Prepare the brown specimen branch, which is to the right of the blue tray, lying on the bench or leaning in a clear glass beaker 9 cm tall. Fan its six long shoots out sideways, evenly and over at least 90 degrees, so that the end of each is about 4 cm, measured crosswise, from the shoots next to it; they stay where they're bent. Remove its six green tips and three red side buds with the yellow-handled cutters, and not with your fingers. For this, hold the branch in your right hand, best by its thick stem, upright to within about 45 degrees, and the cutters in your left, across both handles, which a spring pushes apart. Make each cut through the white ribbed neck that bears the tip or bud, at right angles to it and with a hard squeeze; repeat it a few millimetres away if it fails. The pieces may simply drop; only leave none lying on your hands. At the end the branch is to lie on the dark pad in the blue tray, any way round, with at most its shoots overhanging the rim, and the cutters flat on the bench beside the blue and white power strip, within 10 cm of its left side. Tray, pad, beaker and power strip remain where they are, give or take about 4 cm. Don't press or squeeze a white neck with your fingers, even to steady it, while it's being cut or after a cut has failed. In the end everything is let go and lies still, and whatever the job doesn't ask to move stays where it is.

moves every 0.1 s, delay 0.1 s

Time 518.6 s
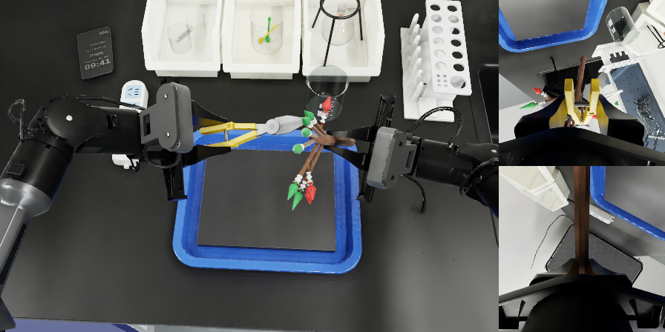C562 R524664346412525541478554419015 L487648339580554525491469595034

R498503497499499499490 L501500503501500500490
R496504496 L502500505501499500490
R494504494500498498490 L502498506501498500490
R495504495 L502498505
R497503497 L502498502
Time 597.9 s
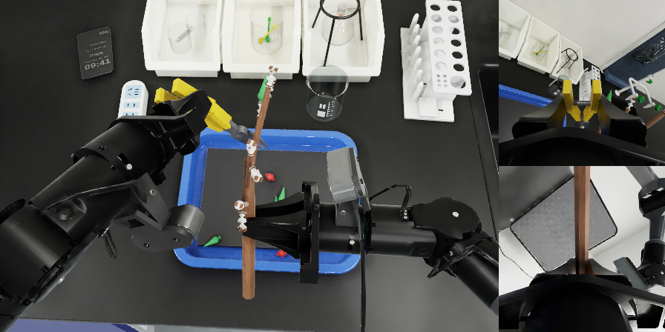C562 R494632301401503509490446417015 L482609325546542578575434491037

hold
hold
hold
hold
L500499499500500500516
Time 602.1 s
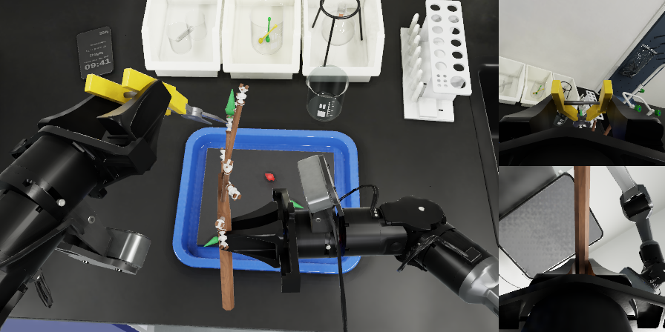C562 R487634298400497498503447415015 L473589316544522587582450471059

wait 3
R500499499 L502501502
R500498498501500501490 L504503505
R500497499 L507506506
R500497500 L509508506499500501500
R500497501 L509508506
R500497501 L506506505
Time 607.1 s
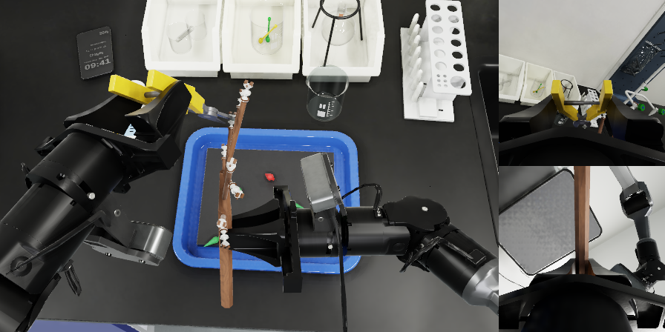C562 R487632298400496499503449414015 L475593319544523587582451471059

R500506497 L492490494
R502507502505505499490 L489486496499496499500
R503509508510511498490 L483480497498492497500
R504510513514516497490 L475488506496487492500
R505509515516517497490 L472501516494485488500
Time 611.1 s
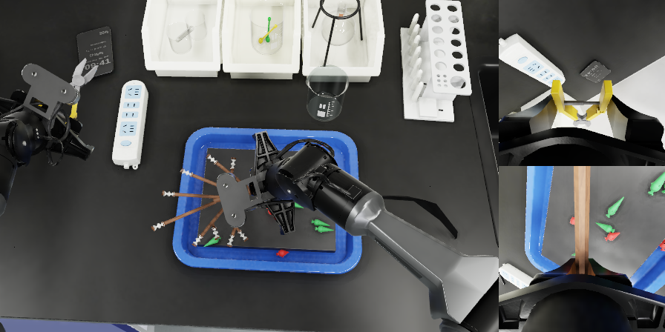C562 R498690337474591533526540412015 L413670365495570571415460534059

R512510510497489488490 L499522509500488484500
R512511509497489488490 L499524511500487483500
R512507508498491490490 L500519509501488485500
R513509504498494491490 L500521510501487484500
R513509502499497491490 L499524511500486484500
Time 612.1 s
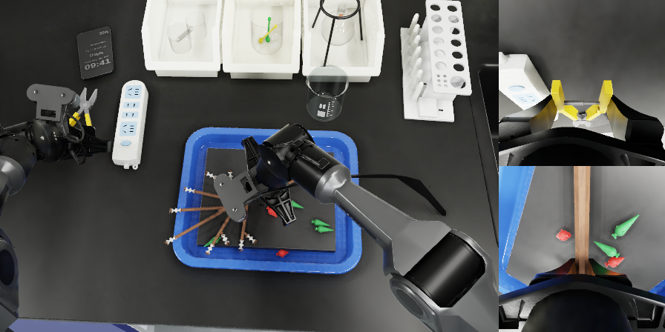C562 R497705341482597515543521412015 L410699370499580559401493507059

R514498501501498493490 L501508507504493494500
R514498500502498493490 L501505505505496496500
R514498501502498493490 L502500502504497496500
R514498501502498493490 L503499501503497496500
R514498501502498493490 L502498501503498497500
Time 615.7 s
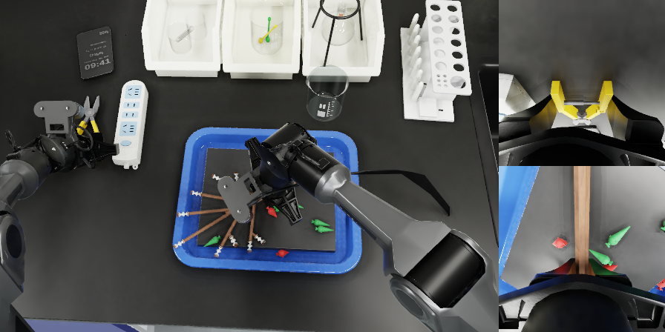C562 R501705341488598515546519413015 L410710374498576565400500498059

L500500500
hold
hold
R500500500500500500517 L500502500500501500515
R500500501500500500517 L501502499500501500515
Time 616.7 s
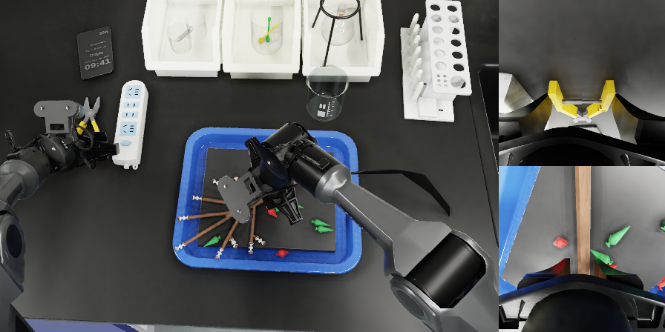C562 R501705341488598515546519413030 L410710374498576565400500498073

R504482501502500501500 L502483500
R505470504505501503500 L501474500
R506462508507502505500 L500469500
R512454516509505508500 L500463496502500500500
R517448523511507510500 L500458492504500500500
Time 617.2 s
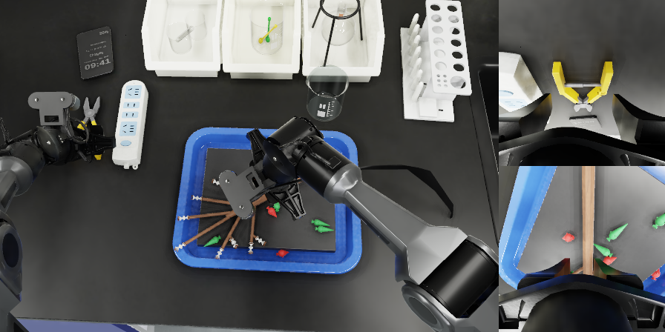C562 R501696341484597520545525414030 L410703374499577564400500498073

R521444525512508511500 L500449488506500501500
R521443525513508511500 L500444484507499501500
R517454520512506509500 L499463488504499500500
R511466517510504508500 L499484493
R507478514507503506500 L499499497
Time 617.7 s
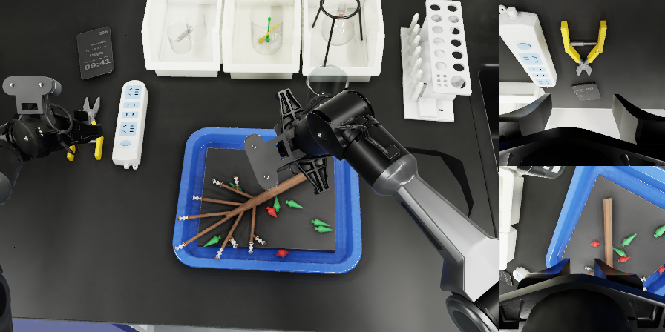C562 R510675348476590535534542416030 L410683370499571570400500499073

R504485512506503505500 L499502499
R503489511505502504500
R502489510505502504500
R502491511504502504500
R502491511504502504500
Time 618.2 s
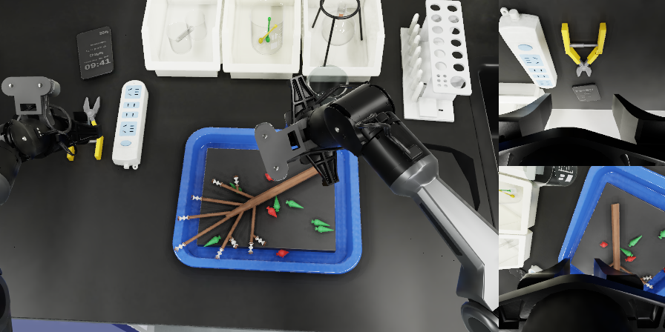C562 R512668349474588540530547417030 L410683369499572570400500498073

R501491511504502504500
R500491510505502504500
R499493510504501503500
R498495510504501503500
R498498510503501503500
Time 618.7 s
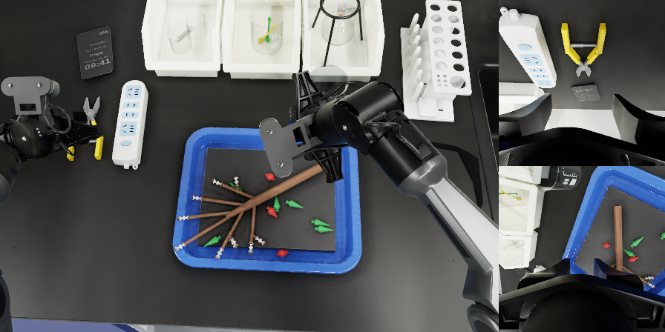C562 R514666350474587542529549418030 L410683369499572570400500498073

R497498510503501503500
R497498510503501503500
R497498509503501502500
R497499508502501502500
R498500505
R499501504
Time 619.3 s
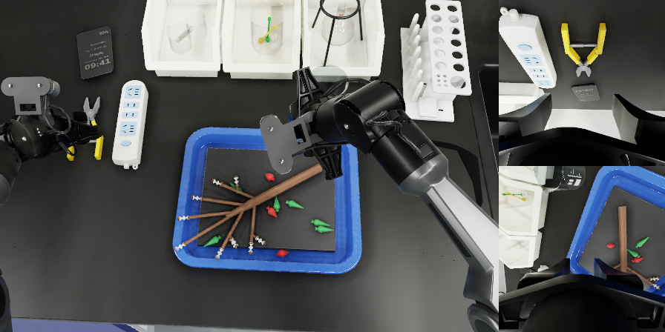C562 R513665351473585544527551419030 L410683369499572570400500498073

R499501502
hold
hold
hold
hold
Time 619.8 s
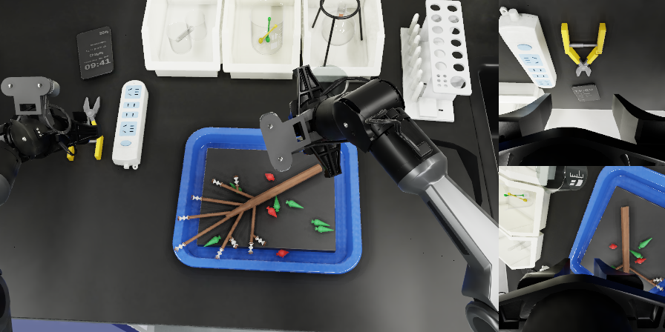C562 R513665352472585545527552419030 L410683369499572570400500498073

hold
hold
hold
hold
hold
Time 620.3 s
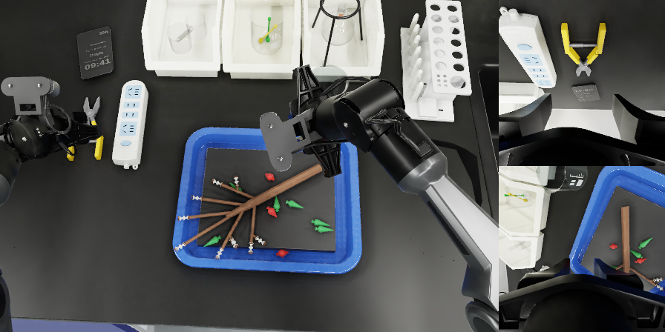C562 R513665352472585545526552419030 L410683369499572570400500498073

hold
hold
hold
hold
hold
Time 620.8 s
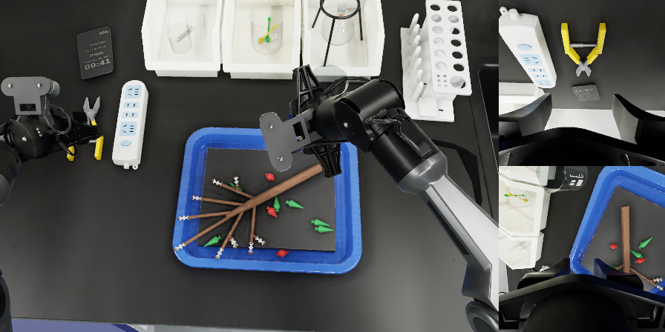C562 R513665352472585545526552419030 L410683369499572570400500498073

done
